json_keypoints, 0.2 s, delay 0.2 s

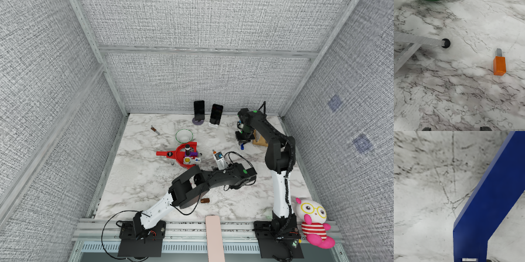R 453 -212 54, 0 0 -100, 10 -99 0, 18. L 291 -43 72, 72 37 -59, 48 -88 4, 37. Camera -100 82 882, 62 -2 -79, 0 -100 2
{"right": {"points": [452.5, -212.1, 174.3, 450.8, -193.5, 54.2, 454.6, -231.0, 54.3]}, "left": {"points": [205.3, -87.6, 143.0, 304.9, -68.1, 73.0, 277.6, -18.5, 70.9]}}

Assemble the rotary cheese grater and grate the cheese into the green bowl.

{"right": {"points": [452.5, -211.9, 174.2, 451.7, -202.0, 54.2, 453.7, -221.9, 54.2]}, "left": {"points": [242.1, -108.4, 132.4, 347.3, -89.3, 70.9, 322.7, -38.1, 71.0]}}
